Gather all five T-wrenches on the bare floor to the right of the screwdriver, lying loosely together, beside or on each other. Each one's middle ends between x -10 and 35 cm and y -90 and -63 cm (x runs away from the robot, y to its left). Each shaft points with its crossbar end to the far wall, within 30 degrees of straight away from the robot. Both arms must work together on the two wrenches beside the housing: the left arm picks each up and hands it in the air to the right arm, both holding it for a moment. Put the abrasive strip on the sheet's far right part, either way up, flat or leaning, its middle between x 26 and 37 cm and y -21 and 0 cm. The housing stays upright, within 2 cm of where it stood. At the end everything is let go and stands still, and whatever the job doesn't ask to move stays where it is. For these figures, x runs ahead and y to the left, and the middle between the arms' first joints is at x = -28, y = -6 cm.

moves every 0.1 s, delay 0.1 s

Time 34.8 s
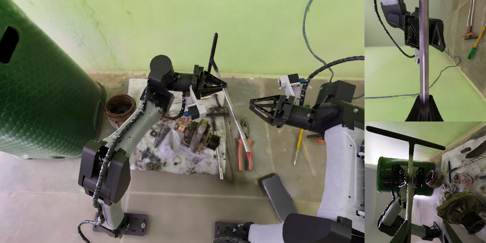C570 R543613303412525541530595505042 L531611318599495485505600501010

R462487509500499508500
R469491515502501504500
R474492516503502502500
R484490515504503500500
R490491512505504499500
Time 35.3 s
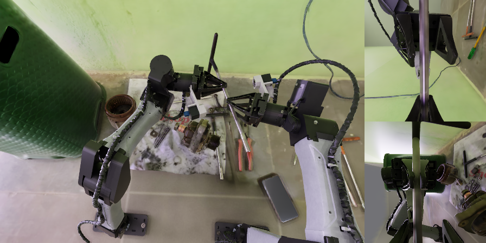C570 R529613306409520536522598502042 L531611318599495485505600501010

R497491508505504498500
R500493504504504498500
R501492502504504498500
R501493501504503498500
R501493499504503498500
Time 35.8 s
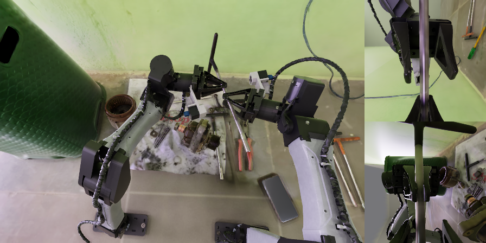C570 R528613308410519538522598502042 L531611318599495485505600501010

R501493499504502498500
R500494499504502498500
R500496500503501499500
hold
hold
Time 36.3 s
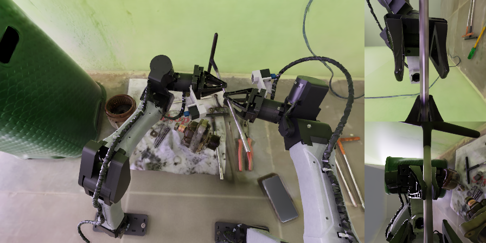C570 R528611308411519541523597505042 L531611318599495485505600501010

hold
hold
hold
R500501500499500500460
R500501500500500500460
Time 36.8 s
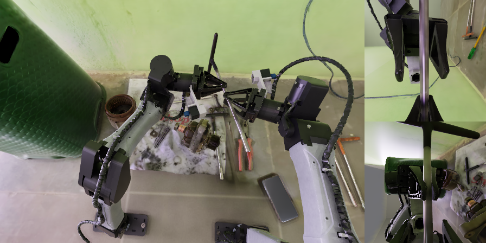C570 R528611308411519541523597505032 L531611318599495485505600501010

R500501500500500500480
R500499499500499500491
R499499499500499500491
R499499499500499500491
hold
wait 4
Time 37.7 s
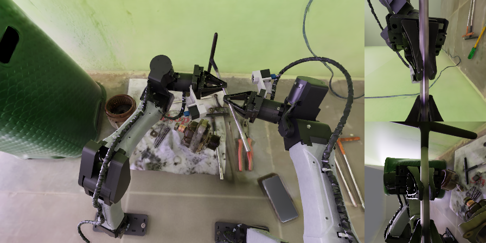C570 R528611308411520541524597505010 L531611318599495486505600501010

hold
hold
hold
L500501501500500501530
L500501501500500501530
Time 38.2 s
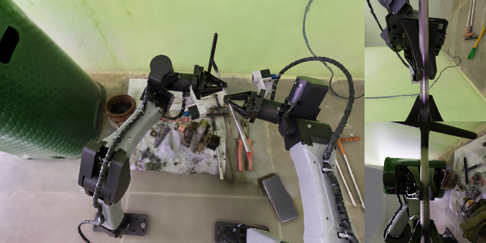C570 R528611308411521541525597504010 L531611318599495485505600501013

L500500501499500500523
R501497502
R502496503503500500491
R502496502503500500491
R511494499503500500491
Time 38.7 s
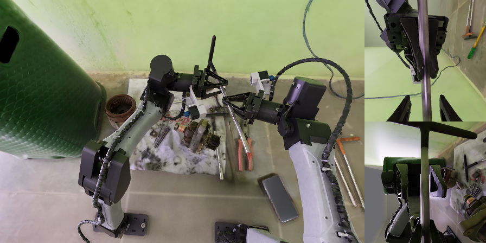C570 R528612308411521540524597502010 L531611318599495485505600501039

R519492494503500500491
R539494490505502497491
R555500487505504495491
R566513495507507489491 L497502502498498502500
R569526502509509485491 L493504503496496503500
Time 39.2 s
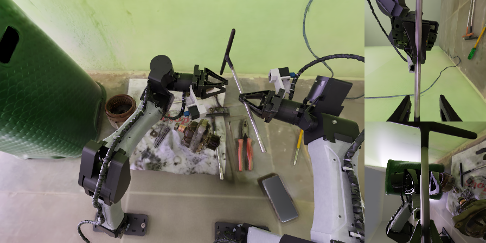C570 R542608308414521546528596509010 L531611318599495485505600500039

R567535505510509481491 L485509506492492506500
R568538506511510477491 L478510506489489509500
R571536504511510474491 L467512508485485512500
R574534502511510473491 L460510510483482514500
R575534498510509472491 L457514509481481515500
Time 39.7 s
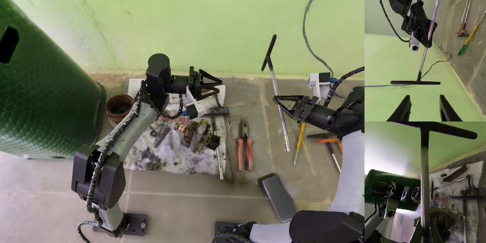C570 R571619312428531563551585517010 L526615321600502496497599487039

R576536494508509473491 L458520508479481516500
R575537489506508472491 L459526507477481517500
R575536485504507472491 L458528506476481517500
R574535480503506472491 L458526505476481517500
R573535476502505472491 L457520504477481517500
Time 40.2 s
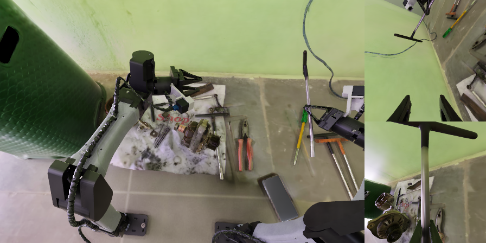C570 R603630310450542576577562516010 L512623327596523518486590459039

R571536470500504473491 L458515503479482516500
R569537467498504473491 L458513502480482516500
R566537462496503474491 L459515501480482516500
R564537458495502475491 L459518501479482516500
R561537454493501476491 L460522502477481515500
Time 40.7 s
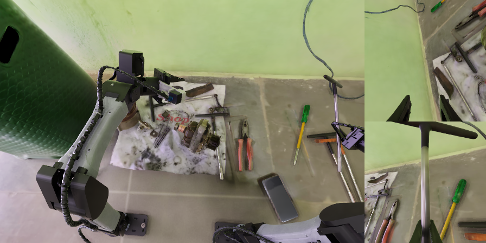C570 R632642298473553580594534509010 L497631331582547532483573434039

R559538450492501477491 L461529502475481515500
R554538446490500478491 L462538503473481515489
R551538443490500479491 L463543502472480516489
R547538440489499481491 L464544501473480516493
R544539437488498482491 L465542500473480515500
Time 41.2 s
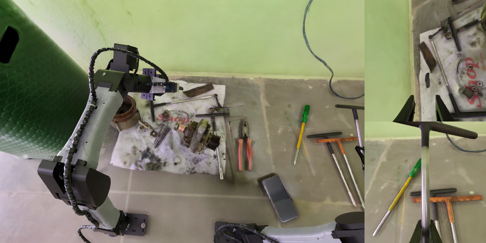C570 R657655279494563578600505504010 L485640336563569534490551415028

R540540439487498484491 L467542500474480515500
R536540442487498486491 L468543499475480515500
R529543456489498490491 L471543497476481514500
R525546468491498493491 L474542495477483513500
R517546484493498497491 L478537495479485511500
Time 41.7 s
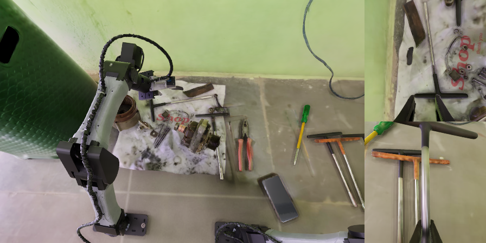C570 R677669256510571570598482504010 L474656340539589525507524403028

R511544494495498500491 L481534494481486509500
R505538499496499502491 L484528492484489508500
R502533500497500503491 L487523491486490506500
R499526500498500503491 L490517492489493505500
R497523500498500503491 L492512492491495503500
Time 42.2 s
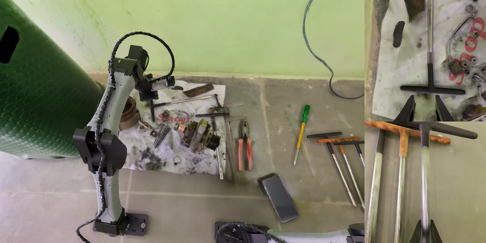C570 R682682256512572568598479506010 L470667341527595516520511403028

R494517499498500504491 L495508491493497502500
R492514498498500505491 L497505491494499500500
R490513498497500506491 L498504491495500500500
R489513498497500507491 L499503492495501499500
R489513498497501507491 L499504492495501499500
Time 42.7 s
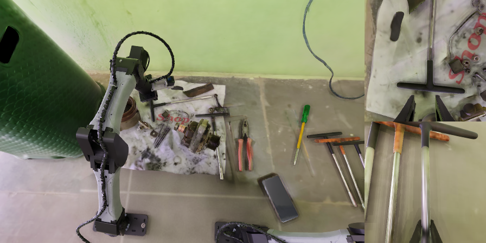C570 R684683256513572569597476506010 L469668341524596514523509403028

R489512498497501507491 L499504492496501499500
R489511498498501506491 L499504493496501499500
R490509498498501506491 L499503494497501499500
R492508498499501505491 L499502495
R494506499499501504491 L500502497
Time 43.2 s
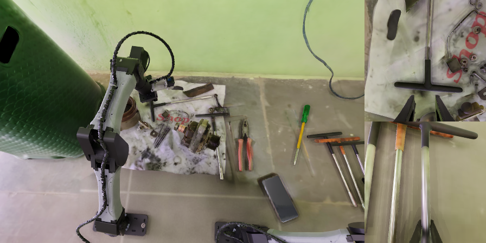C570 R682685256511573567597479507010 L468668340524596512523507403028

R496504499
R498503500
hold
hold
hold
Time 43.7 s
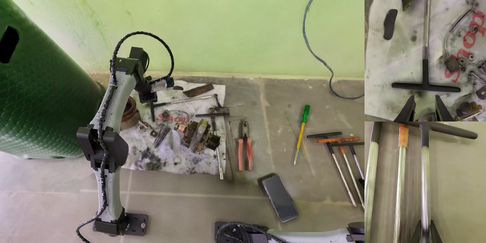C570 R681686255510574567598482506010 L468669339525596510522505403028

hold
hold
R501499500501499499519
R501499500501499499519
R501499500500499499516
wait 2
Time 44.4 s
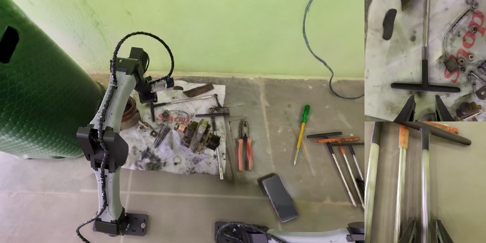C570 R681686255509574567598482506028 L468669339525596510522505403028

hold
R499491497
R498482495
R488465494
R479448493498501500500
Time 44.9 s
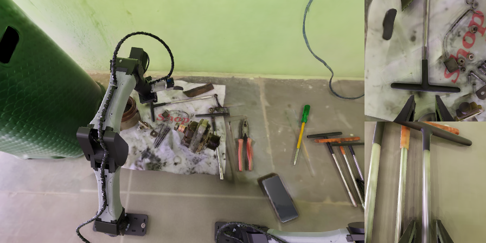C570 R680686255509574567598482507028 L468669339525596510522505403028

R459445506495501500500
R443448517492501500500
R432462527490501501500
R432475533488502501500
R436483530487504501500
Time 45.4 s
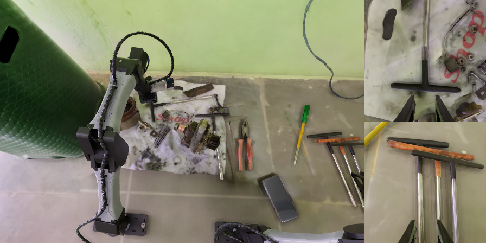C570 R657671264502578562598487512028 L468669339525596510522505403028

R440484525487506500500
R442483524487507499500
R441483524488507498500
R440485524488508499500
R440488523487508499500
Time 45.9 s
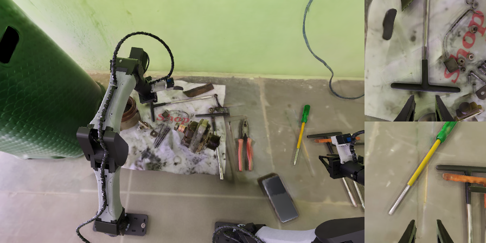C570 R628667278498587550598494516028 L468669339525596510522505403028

R441490523487509500500
R439493522487509500500
R438495520487510500500
R438496518486510501500
R439496518487511500500
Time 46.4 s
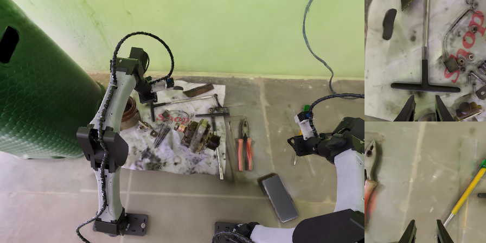C570 R599666293494593537598499518028 L468669339525596510522505403028

R442495520487511500500
R444495524488511499500
R445499526488510499500
R444505524487510500500
R443506523486510500500
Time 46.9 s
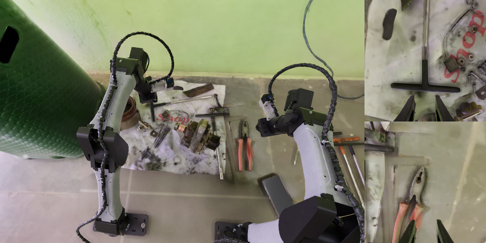C570 R570665306492597524598504517028 L468669339525596510522505403028

R446505522487510499500
R448504522488509499500
R456504517488509499500
R462504514489508498500
R471503508490508498500
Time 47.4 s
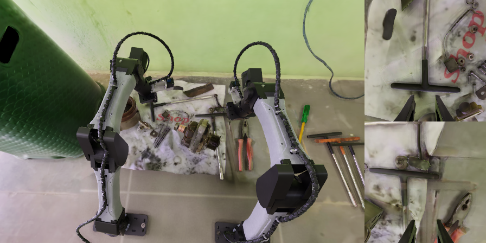C570 R547667318489598514599509514028 L468669339525596510522505403028

R477502505491507497500
R486501500492506497500
R493501499494505497500
R500501495495504497500
R504501494496503497500
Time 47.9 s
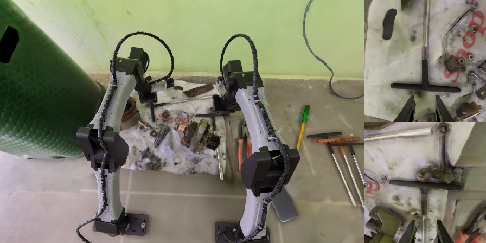C570 R536668323488599507599511509028 L468669339525596510522505403028

R505500495498502497500
R505500497498502497500
R505500498499502497500
R505500498499501497500
R504500498499501497500
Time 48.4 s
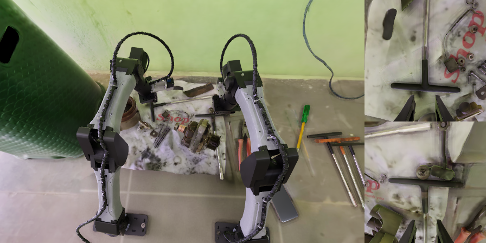C570 R536668322488599505599511508028 L468669339525596510522505403028

R504500499
R503500500
hold
hold
hold
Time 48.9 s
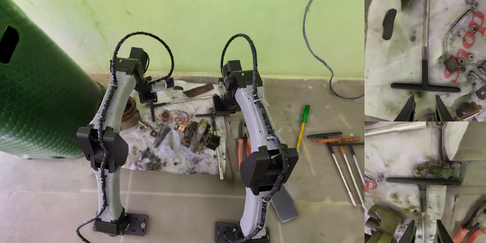C570 R537668321491599504599509507028 L468669339525596510522505403028

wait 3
R498506500 L502505501
R496512500 L505511502
R494523501 L509520504
R492532502 L512526507
R493534504 L513530508
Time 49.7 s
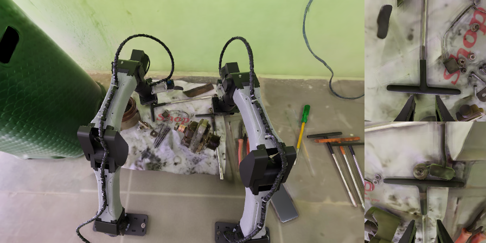C570 R536672321491600503599509507028 L468672338525597509522503403028

R494533506 L515532508
R496530506503501500500 L514531508
R497528506503501500500 L512530508
R498524505 L508530507
R499521505 L506530505
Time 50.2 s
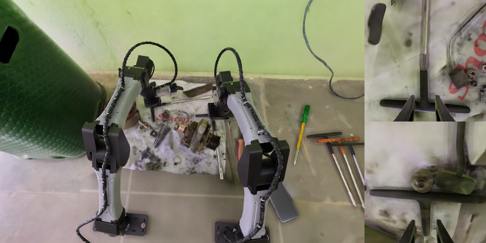C570 R534683321491600502599509507028 L471680340525596511522505403028

R499517504 L506526505
R500514502 L506524504
R500510501 L506521502
R500508500 L506519500
R500506500 L505517500
